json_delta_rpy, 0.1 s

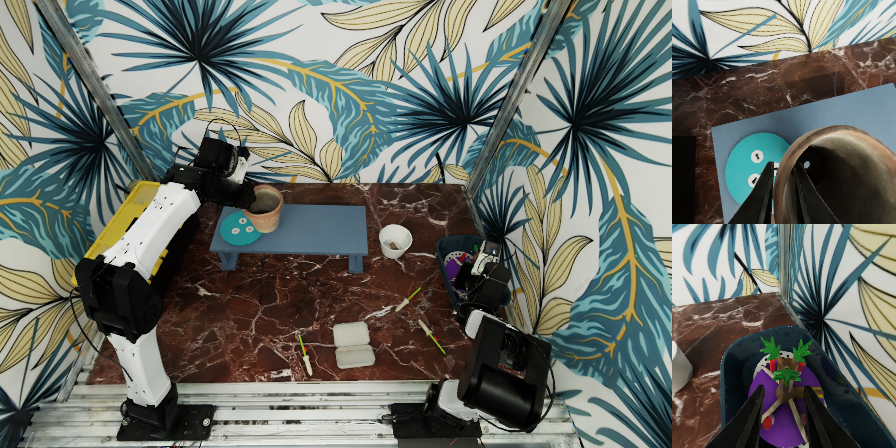R 355 -460 114, 86 -30 -41, -33 -94 0, 40. L 490 157 235, 56 -26 -79, -29 -95 10, 18. Camera -115 -56 882, 62 -2 -78, -1 -100 2

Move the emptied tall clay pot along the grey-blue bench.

{"right": {"position": {"x": -4.3, "y": 1.0, "z": 2.4}}, "left": {"position": {"x": -1.7, "y": -9.5, "z": -0.3}, "rotation": {"roll": 0.3, "pitch": -0.2, "yaw": 0.4}, "grip": 0.00}}
